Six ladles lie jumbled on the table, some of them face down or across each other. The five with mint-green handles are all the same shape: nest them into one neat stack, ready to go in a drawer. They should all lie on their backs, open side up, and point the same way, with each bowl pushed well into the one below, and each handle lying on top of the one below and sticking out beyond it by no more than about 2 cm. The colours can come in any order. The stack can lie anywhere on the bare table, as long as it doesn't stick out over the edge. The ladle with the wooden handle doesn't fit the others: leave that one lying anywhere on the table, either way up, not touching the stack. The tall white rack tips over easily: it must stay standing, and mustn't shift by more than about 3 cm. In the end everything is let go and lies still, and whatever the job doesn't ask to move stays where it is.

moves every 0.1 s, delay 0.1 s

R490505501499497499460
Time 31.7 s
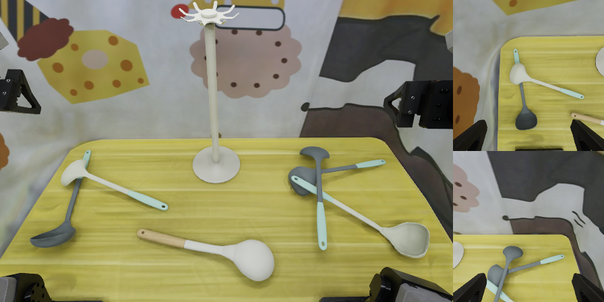C548 R583561335501554584600500498092 L405564334501590544600499500092

R480510503497494498460
R468516503495491497470
R464519502495490496490
R465521501494492496495
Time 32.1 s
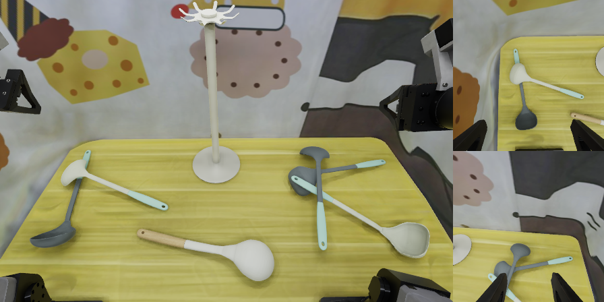C548 R574564336493556582600499509046 L405564334501590544600499500092

R467522501495493496500
R468520502495493495500
R468521503495493495500
R480513504498497496500
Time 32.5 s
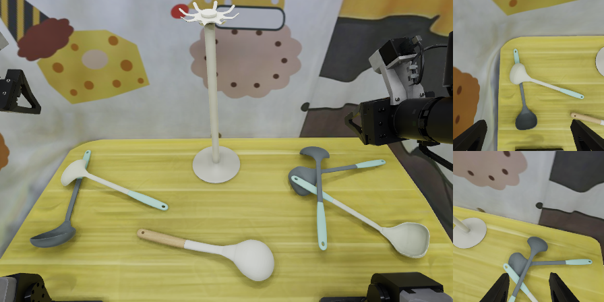C548 R561571335484563576597496524044 L405564334501590544600499500092

R480513505498497496500
R476512505499497496500
R466516506498493496500
R476512505499496497500
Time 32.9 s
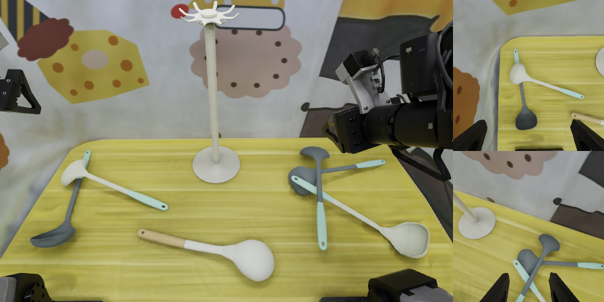C548 R551577335480568571594493533044 L405564334501590544600499500092

R478511506500498497500
R474511506500497497500
R464516505499494497500
R475513505499497497500
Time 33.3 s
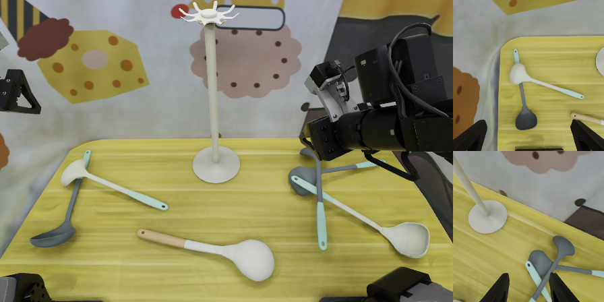C548 R541582334476571566590491542044 L405564334501590544600499500092

R476512505500497497500
R472511505500497497500
R463514504499494497500
R473509504500496498500
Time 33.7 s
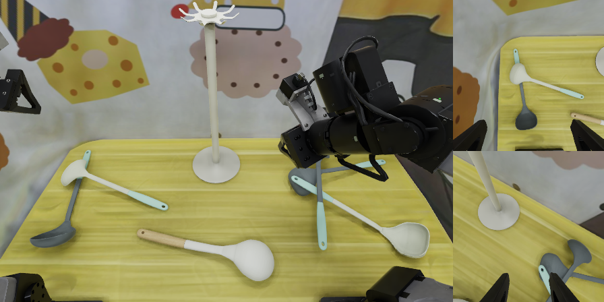C548 R531588334474575561586489550044 L405564334501590544600499500092

R473506505501497499500
R469503506502496499500
R460507505501494498500
R470502506502496499500
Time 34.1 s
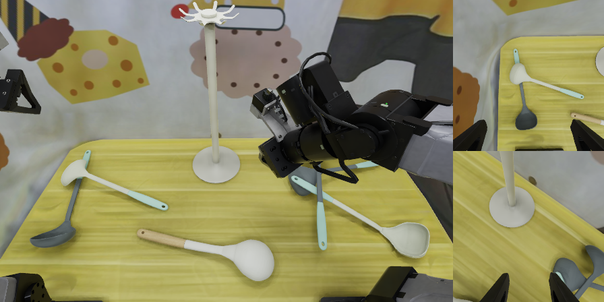C548 R522594332473579554581488558044 L405564334501590544600499500092

R469498507503497500500
R466498507503496500500
R456503506502494499500
R468502506502496499500
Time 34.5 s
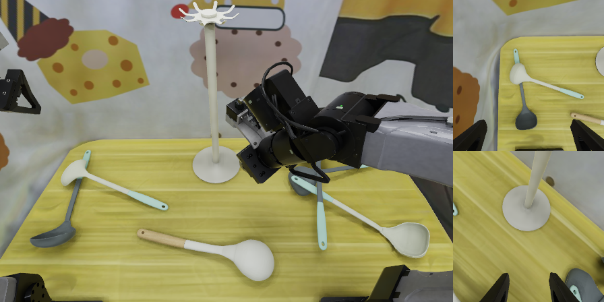C548 R512598331472582550575486565044 L405564334501590544600499500092

R468502506502497499500
R465501506502496499500
R456505505501494499500
R467504504501496499500
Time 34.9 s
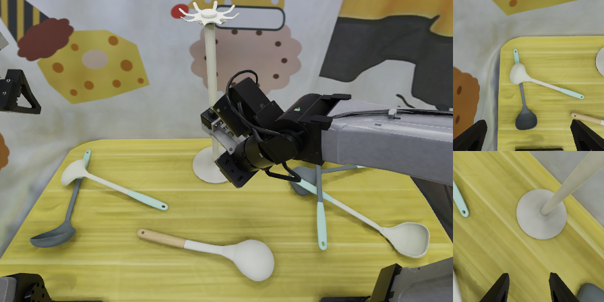C548 R501602331471584546569485570044 L405564334501590544600499500092

R468505504501496499500
R464505504501495499500
R456508503500493499500
R466507502501494499500
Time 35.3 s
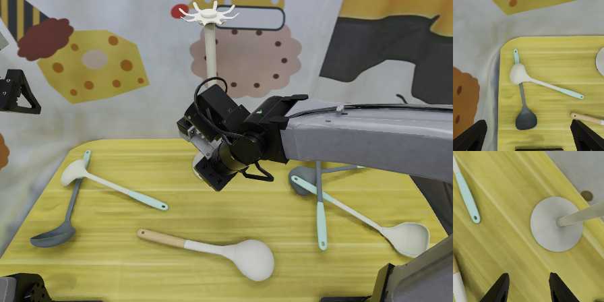C548 R491606331470586542564485575044 L405564334501590544600499500092

R467508501500494498500
R463507501500493498500
R455511500499491498500
R468511497499492497500
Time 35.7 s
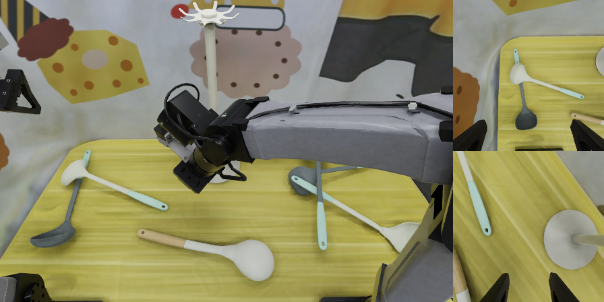C548 R480609331469586540560485579044 L405564334501590544600499500092

R470514495498491496500
R467514495498490496500
R458517495497489496500
R470516493497490496500
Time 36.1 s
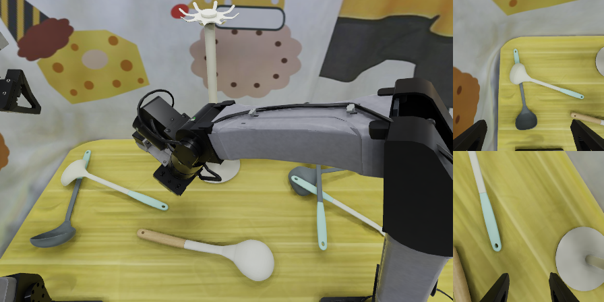C548 R469613332468587538555484582044 L405564334501590544600499500092

R473518490496490495500
R476517490496491495500
R471516491496491496500
R475518489496491495500
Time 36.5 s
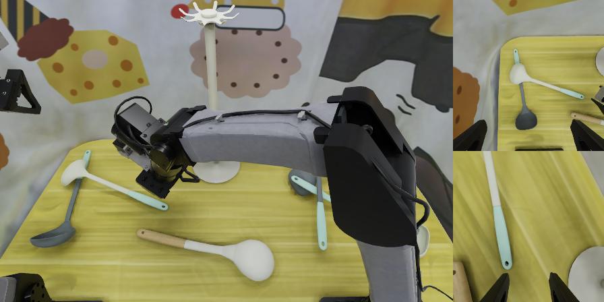C548 R460617332468588535548484586044 L405564334501590544600499500092

R482517489496492495500
R486515490496493495500
R489513490496493496500
R490512491497494496500
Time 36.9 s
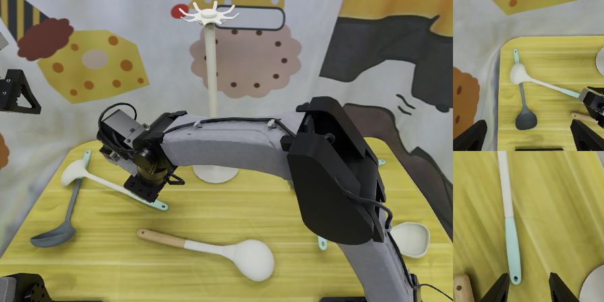C548 R453620331468589532544484589044 L405564334501590544600499500092

R491513490497494496500
R491513490497494496500
R491513490497494497500
R492512491497495497500
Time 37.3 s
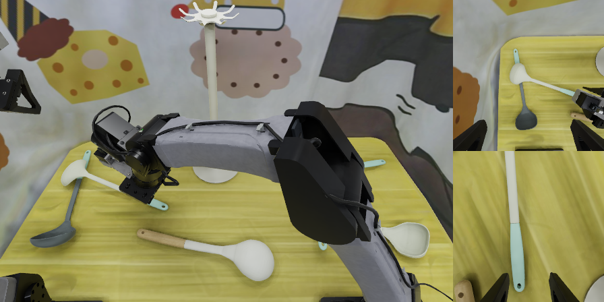C548 R451622330468590531541484590044 L405564334501590544600499500092

R495511491497495497500
R496509492497496497500
R498508492497496497500
R498508492497497497500
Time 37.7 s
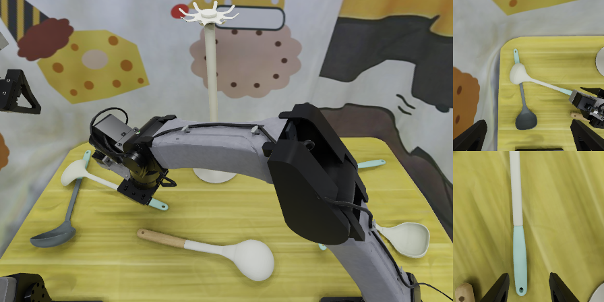C548 R450623330468590530540484590044 L405564334501590544600499500092

R498508492498497497500
R498509492498497497500
R498508492498497497500
R499509493498497497500
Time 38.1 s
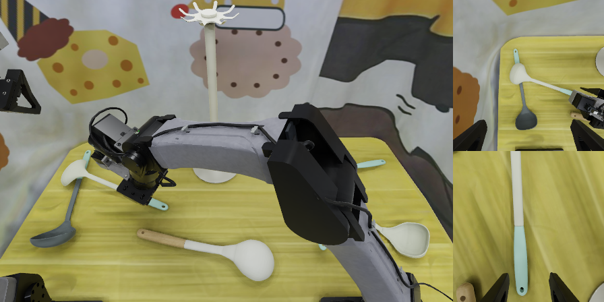C548 R449622330468590529540485591044 L405564334501590544600499500092

R499509494498497497500
R499509494498497497500
R499509494498497497500
R499508494498497497500
R499508494498497497500
R499508494498497498500
R499506494498498498500
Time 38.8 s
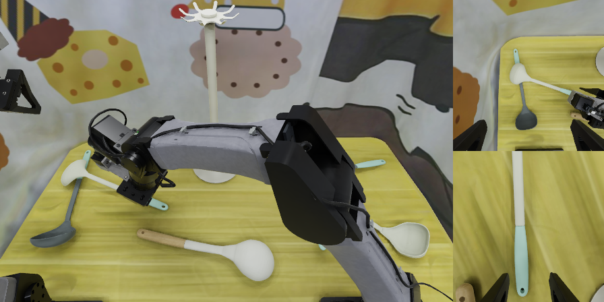C548 R449623329468590529539484591044 L405564334501590544600499500092

R499505494498498499500
R499505494498498499500
R499505494498498499500
R499505494498498498500
R499505495498498498500
R499505495
R499504496
R499503497
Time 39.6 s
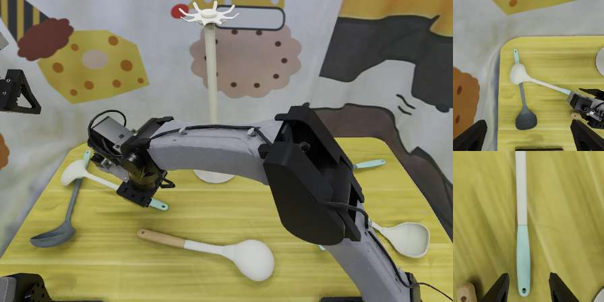C548 R449624329469591528538485591044 L405564334501590544600499500092

R499503497
R499503497
R498507497
R497511498
R494518499
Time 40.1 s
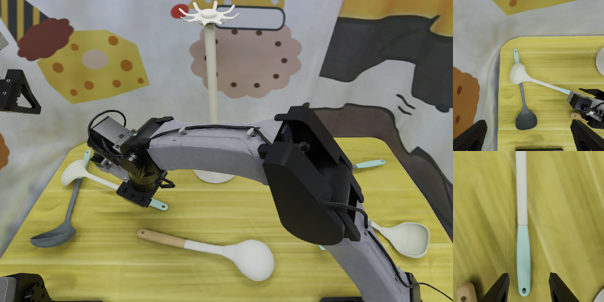C548 R449624329469591528538485591044 L405564334501590544600499500092

R492522501
R491517501
R489513502
R488508503501499504500
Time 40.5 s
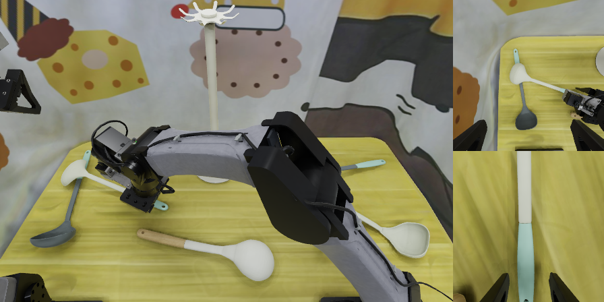C548 R450631328472592526537485592044 L405564334501590544600499500092

R487508503501499504500
R488509503501499503500
R491510502
R491510502
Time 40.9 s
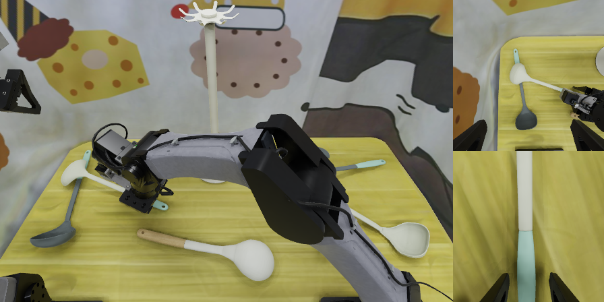C548 R448633329471592527538485592044 L405564334501590544600499500092

R490507502
R490506502500499503500
R491504502500498503500
R492502502500499503500
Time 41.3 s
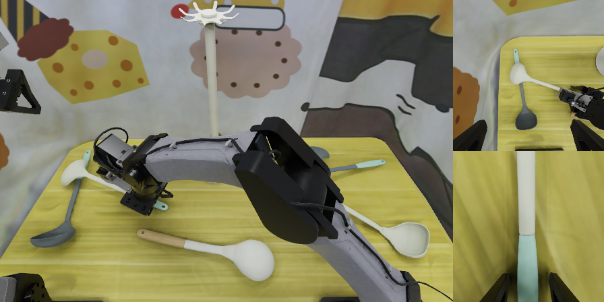C548 R447636329471592526537485592044 L405564334501590544600499500092

R493502502
R494502502
R494502502
R494502502
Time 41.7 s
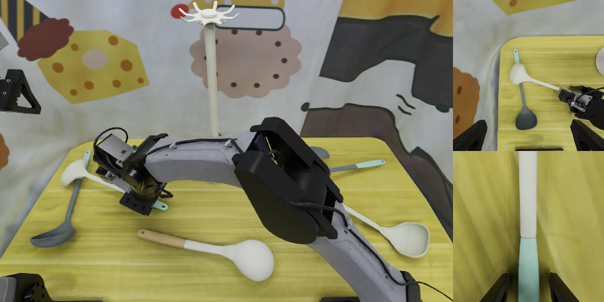C548 R447636329470592526537486592044 L405564334501590544600499500092

R495502501
R496502501
R497502501
R497502501
R497502501
R497502501
R497502501
R497502501
R498502501
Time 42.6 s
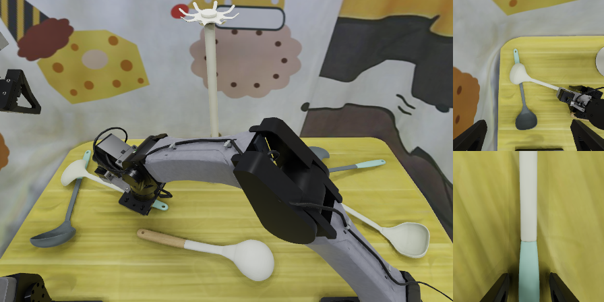C548 R446636330469591526537486592044 L405564334501590544600499500092

R499502500
hold
hold
R501502500
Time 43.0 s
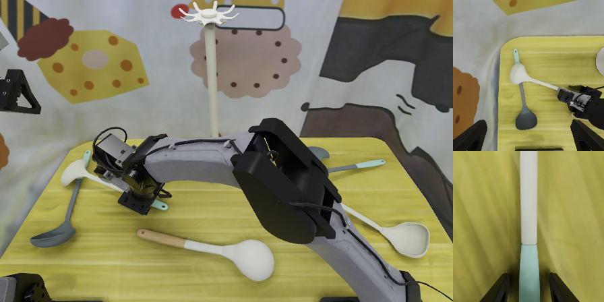C548 R445636330468591526537486592044 L405564334501590544600499500092

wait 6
R501502500500500499460
R501502500500500499460
R500500500500500499478
R500500500500500500480
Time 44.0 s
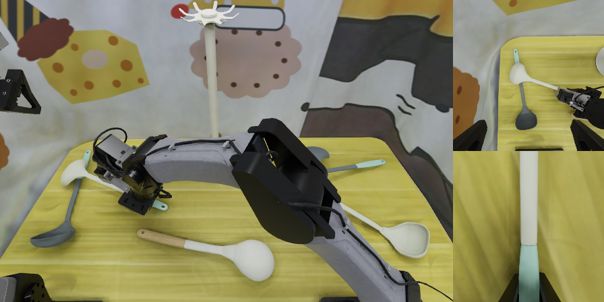C548 R445636330468591526537486592020 L405564334501590544600499500092

R501500500500500499480
R501500499500500499480
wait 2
R501499499
R501498499
R501490499
R501482500
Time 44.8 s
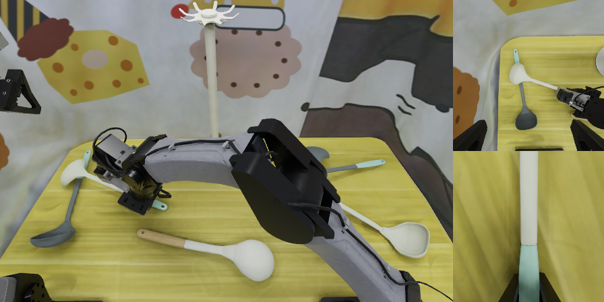C548 R445636330468591526537486592020 L405564334501590544600499500092

R502468499
R501457499500500501490
R505453497497502504490
R509452494494504507490
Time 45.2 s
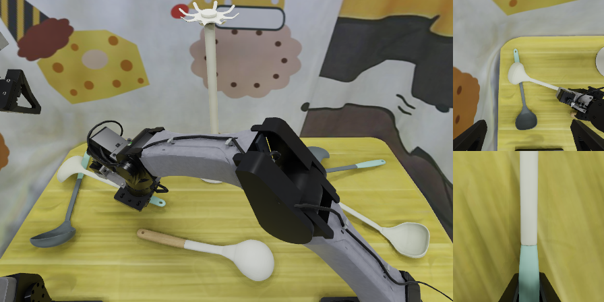C548 R445631330469591526537486592020 L405564334501590544600499500092

R514451491490507513490
R516444490487509519490
R517443492486512523490
R512443496486513527490
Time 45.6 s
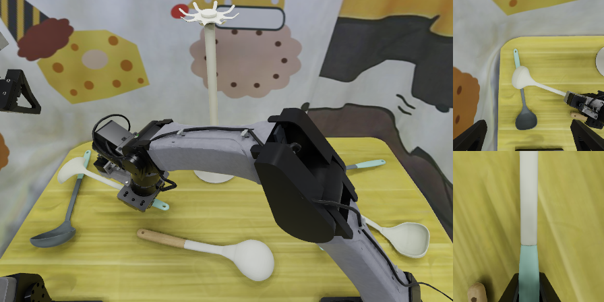C548 R450627325466593516539498592020 L405564334501590544600499500092

R508447495486513528490 L507503501500500496468
R507449492486512529490 L513505501501500492468
R506448492486512530490 L525510502501501485483
R506446492487512531490 L536512503503501478500
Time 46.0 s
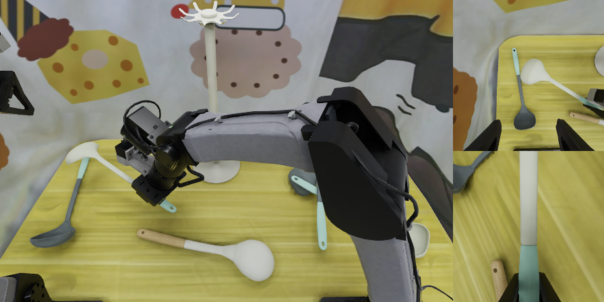C548 R456620322452587507549520585020 L406566334503590543600496501060

R506443494487511532490 L545509504505502474500
R507442495488511532490 L549504503507502472500
R508441496488510533490 L550501505508502470500
R510440496488510532490 L550500505508502469500
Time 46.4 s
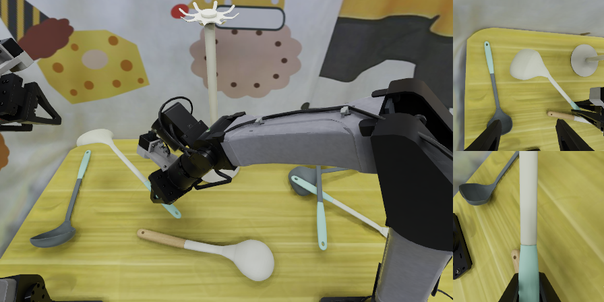C548 R462614319435576501552543574020 L417572334523588542597475501060

R512439496488509533490 L549500506507502469500
R514438497488508533490 L549498507507502469500
R516437497488507533490 L548496507508503469500
R516437497489506532490 L547494507508503468500
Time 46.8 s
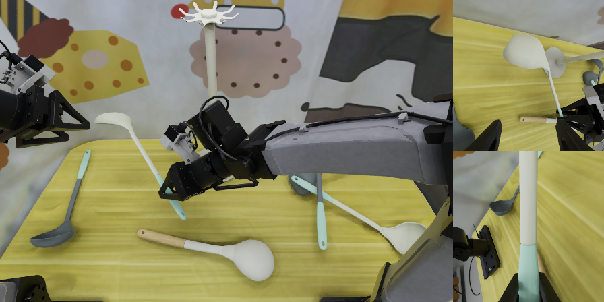C548 R468607317420560498548565560020 L429578334545578543587450500060

R516438496489505532490 L546491506507504468500
R516439495488504532490 L544489506507504468500
R514443497488503531490 L542487504507505468500
R512445498487502531490 L540486502507505468500
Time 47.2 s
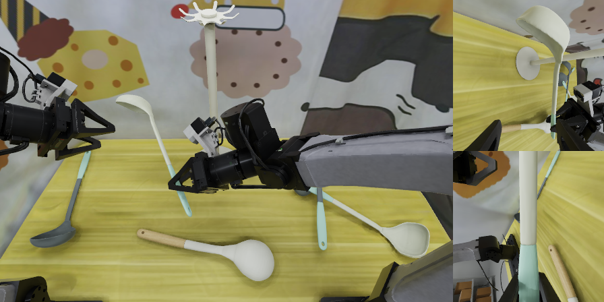C548 R474599316409541498536582544020 L441582335565562544570428499060

R509449500487501530490 L538483501507506468500
R507451501487500529490 L536481500508507468500
R503455502487500528490 L532479500508508470500
R501464503486499526490 L529477499508509471500
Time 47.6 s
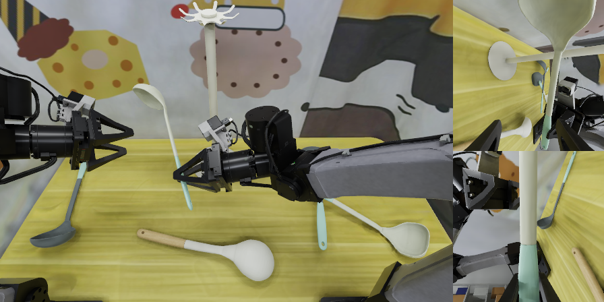C548 R476592317402520497518595526020 L450586335580542543547412500060

R502473502487499522490 L526474499508510474500
R504474501490498519490 L524475497507511476500
R506471499496499515490 L522478495506511479500
R506471498501499512490 L520482493505511481500
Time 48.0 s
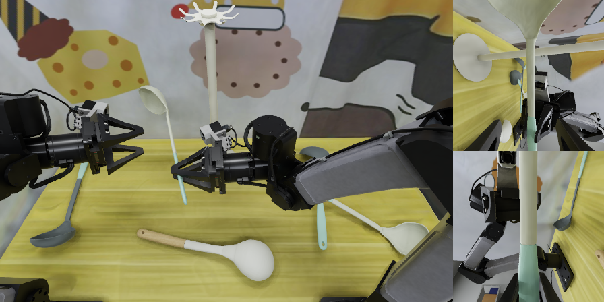C548 R475591319400504495504600509020 L457585335590521539525403497060

R507476498503500509490 L523483493505509485500
R507482498503500507490 L526482495506508489500
R507485499503501505490 L527482498506506493500
R507488499503501504490 L522486502506503495500
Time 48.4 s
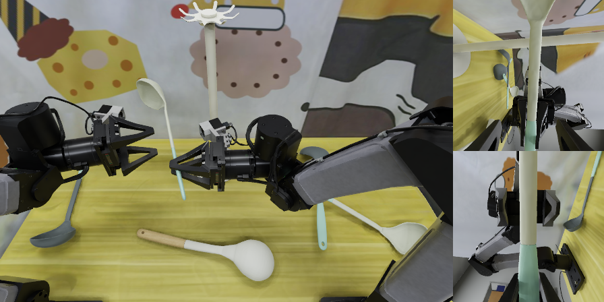C548 R475587318400498494498600508020 L464584334595509531511401496060

R507489499503501504490 L517490506505500497500
R507489499503501504490 L513491508505498498500
R506489499503501504490 L510490508505498498500
R506489499503501504490 L510489508505498498500
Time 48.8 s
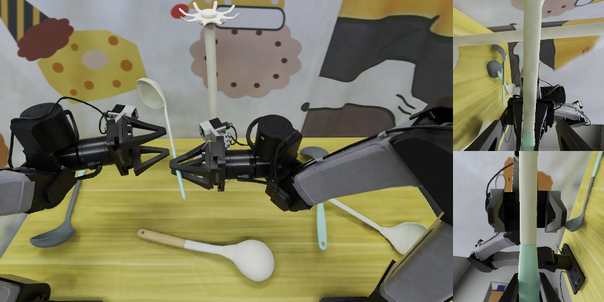C548 R475587318400498494498600508020 L470584334596507528509401495060

R506489499503501504490 L510488508505498498500
R506489499503501503490 L511488508505499499500
R506490499503501503490 L510487508506499499500
R506490499503501503490 L507487508505499499500
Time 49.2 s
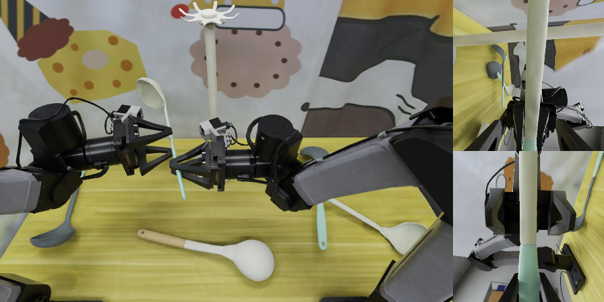C548 R475587318400498494497600508020 L473585334596507528509401496060

R506490499503501503490 L504489506505499499500
R506490499503501503490 L503489505505499499500
R506490500503501503490 L503490505505499499500
R506489500503501503490 L503490505505499499500
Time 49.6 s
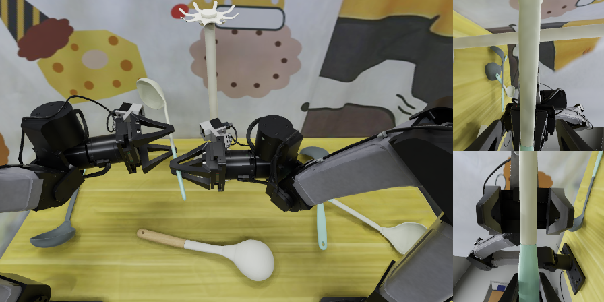C548 R475587318400498494498600508020 L473584335595507529509401495060

R505488500503501504490 L503490504505499499500
R504488498503500504490 L503490504504500499500
R503488498503500503490 L503490504504500499500
R503489499503500503490 L503490504505500499500
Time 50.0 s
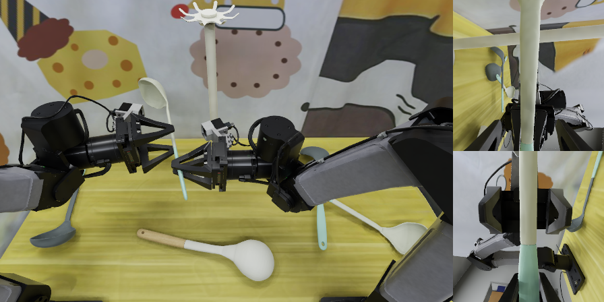C548 R476587318400498494497600508020 L473584335595507529509401495060

R503489499503500503490 L503490504505500499500
R503489499503500503490 L503490504504500499500
R503489499502500503490 L503490503505500499500
R503489499502500503490 L503490503505500499500
R503489499502500503490 L503490503505500499500
R503489499503501503490 L503490503505500499500
R503490499503501502490 L503490503505500499500
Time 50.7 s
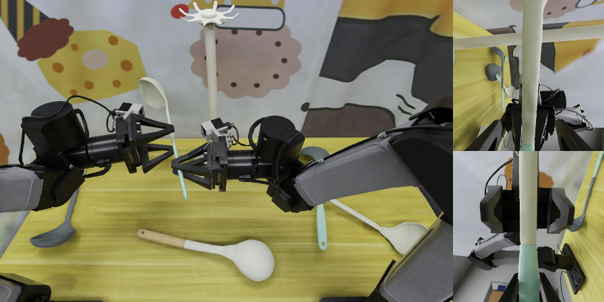C548 R476587318400497494497600508020 L473584335595507529509401495060

R503491500502501502490 L502491504504500499500
R503491500502501502490 L501493503504499499500
R503491500502501502490 L501496502
R503491500502501502490 L501498501
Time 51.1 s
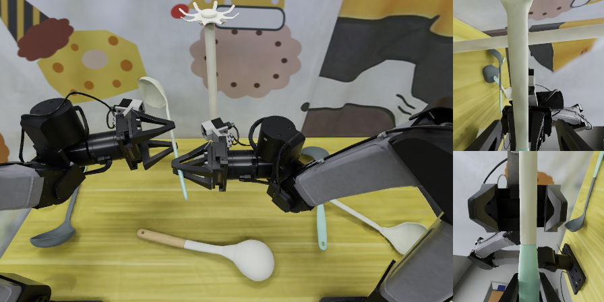C548 R476587318400497494496600508020 L474582336595506530508401492060

R503491499502501502490
R502491499502500502490
R502491499502500502490
R502490500502500502490
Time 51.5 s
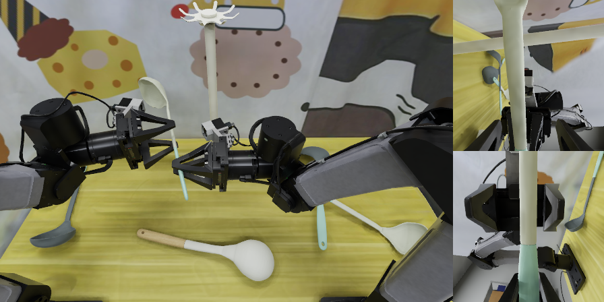C548 R476587318400497494497600508020 L474582336595505530508401491060

R502490500502500502490
R502490499502500502490
R501490499502500502490
R501490499502500502490
R501495499501500501490 L499505500
R500500500500500500490 L499510501
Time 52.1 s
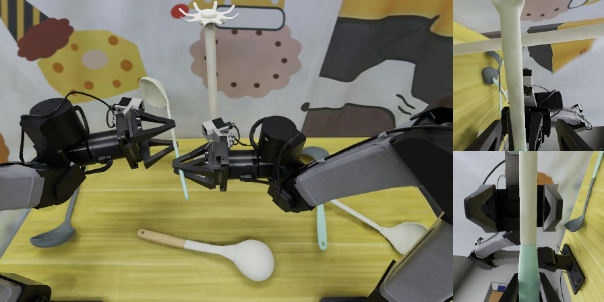C548 R476587319400497494497600508020 L474582336595505530508401491060

L499510500500500500460
L499508499500500500460
L498505497500500500460
L498504497499500500479
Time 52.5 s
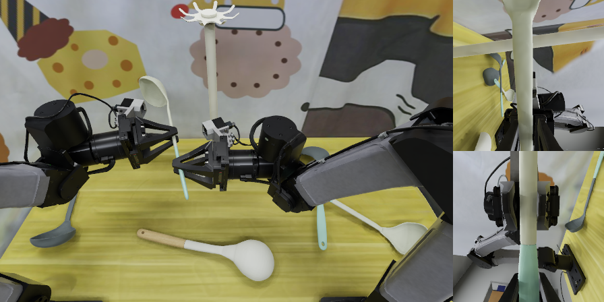C548 R476586319400496494496600509020 L474583337595505530508401491017

R500502500 L498503496500500500487
R500502500 L498503496500500500487
R500502500 L498503496500500500487
R500502500 L498503496
L498503496
R500502500499500499530 L499503497
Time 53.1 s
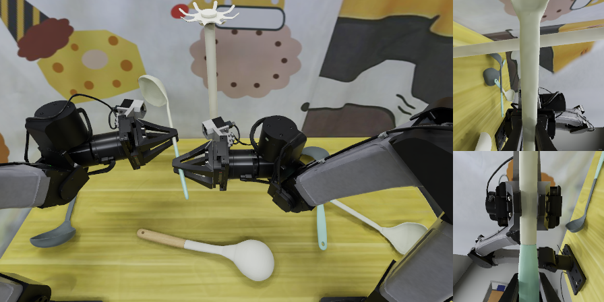C548 R476586318400496494496600509020 L474583337595505531508401491013

R500501500499500499530 L499502497
R500501501500501500525 L499501498
hold
L499498499
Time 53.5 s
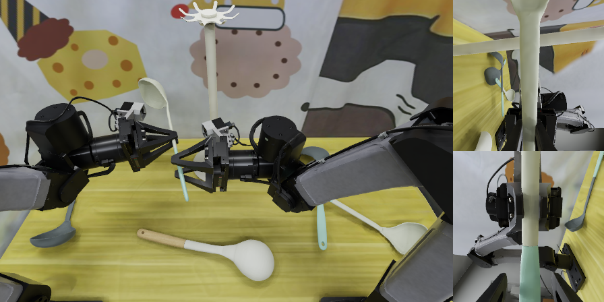C548 R476587318400497494496600508049 L474585337595505531508401492013

L499498499
hold
R507500501500501500494
R514500501500500500494
R526500502 L496498498
R534496500 L493498497
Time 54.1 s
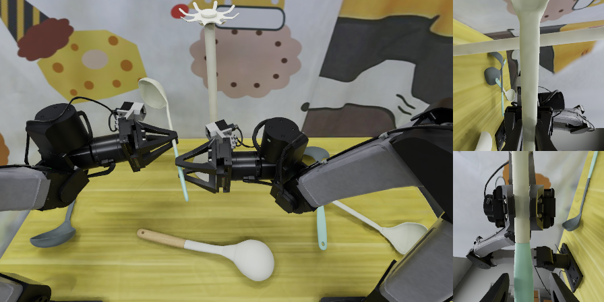C548 R479589319400498496498600507044 L474585337595505531508401492013

R533498497502500498500 L490500494502502501490
R528500495501500495500 L486500492503503503490
R521508492500501490500 L490506487506505507490
R518518493498502485500 L495513481509508512490
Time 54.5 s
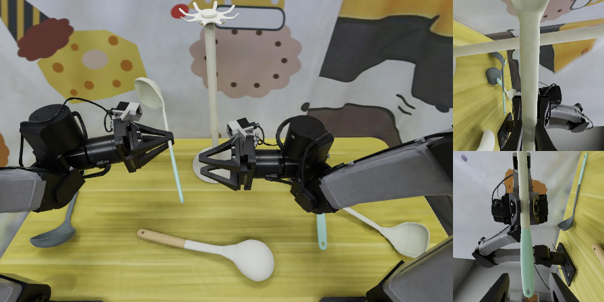C548 R489588321400500500500600507044 L472584336595505531509401489013

R518529492496503480500 L501520476511512515490
R520534493494504477500 L502525473512513518490
R523536494493506475500 L503525472514515518490
R525535496494507473500 L502521471516516519490
